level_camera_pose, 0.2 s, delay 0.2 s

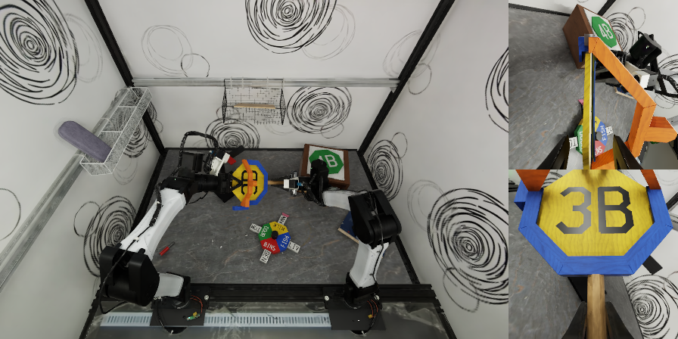R 90 715 524, -99 9 10, 2 -62 78, 16. L -61 632 461, 81 47 34, 58 -63 -51, 44. Camera 894, 1 77 64, 100 -1 0
R522679381401509510502438578016 L485658365581547534558437449044

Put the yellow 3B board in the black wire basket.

R523679381401509510502438578000 L485658366581547536559438449000
